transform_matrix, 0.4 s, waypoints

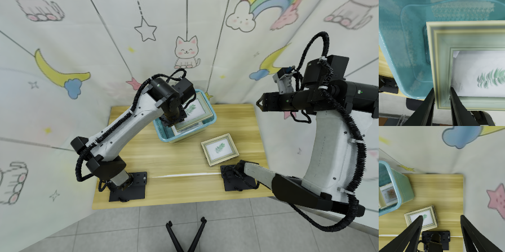R 272 -359 310, 46 -1 -89, -2 -100 0, 67. L 251 30 207, 6 -5 -100, 35 -93 7, 27. Camera 46 -1 722, 33 -6 -94, -7 -100 4
right matrix: 0.887 -0.024 0.462 0.272 -0.022 -1.000 -0.009 -0.359 0.462 -0.002 -0.887 0.310; gripper: 0.067
left matrix: 0.933 0.355 0.057 0.251 0.358 -0.932 -0.052 0.030 0.035 0.069 -0.997 0.207; gripper: 0.027

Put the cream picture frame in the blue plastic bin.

right matrix: 0.886 -0.024 0.462 0.272 -0.022 -1.000 -0.009 -0.359 0.462 -0.002 -0.887 0.310; gripper: 0.068
left matrix: 0.940 0.340 -0.009 0.255 0.340 -0.940 0.015 0.045 -0.003 -0.017 -1.000 0.127; gripper: 0.000
